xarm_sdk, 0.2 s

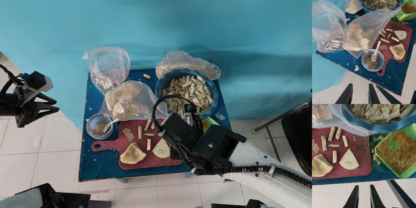R 196 -95 155, 35 6 -93, 6 -100 -4, 18. L 260 296 237, 37 -59 -72, -85 -53 0, 24. Camera 29 -20 735, 46 3 -89, 6 -100 0
right.set_servo_cartesian([196.1, -94.9, 154.6, -177.6, -20.8, 2.6])
right.set_gripper_position(158)
left.set_servo_cartesian([260.2, 295.7, 237.0, 180.0, -44.3, -58.0])
left.set_gripper_position(214)

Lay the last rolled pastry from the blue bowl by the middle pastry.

right.set_servo_cartesian([188.1, -136.1, 169.1, -180.5, -23.0, 4.8])
right.set_gripper_position(162)
left.set_servo_cartesian([259.9, 295.6, 237.0, 179.9, -44.3, -58.0])
left.set_gripper_position(217)
